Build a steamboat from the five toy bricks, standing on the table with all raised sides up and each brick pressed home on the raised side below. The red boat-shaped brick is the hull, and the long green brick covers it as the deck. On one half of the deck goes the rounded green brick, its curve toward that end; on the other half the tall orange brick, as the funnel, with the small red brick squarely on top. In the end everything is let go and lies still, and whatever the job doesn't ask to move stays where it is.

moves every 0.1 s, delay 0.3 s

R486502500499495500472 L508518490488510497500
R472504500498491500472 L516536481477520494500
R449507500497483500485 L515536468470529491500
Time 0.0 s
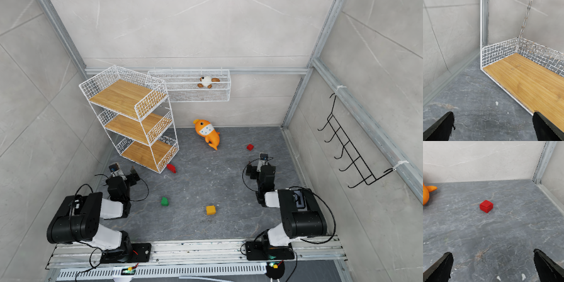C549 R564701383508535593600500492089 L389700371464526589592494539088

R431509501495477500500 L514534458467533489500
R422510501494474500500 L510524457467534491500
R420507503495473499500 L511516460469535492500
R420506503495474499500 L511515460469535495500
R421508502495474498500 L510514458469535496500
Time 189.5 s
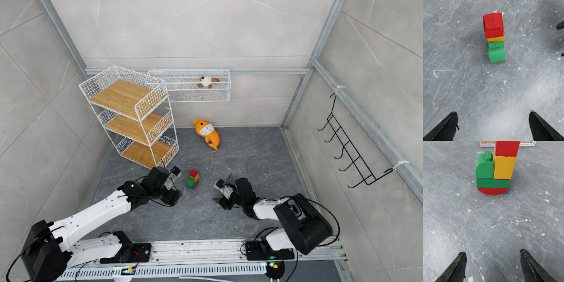C549 R508715346428556542550500586059 L459695341532584545581501441080

done
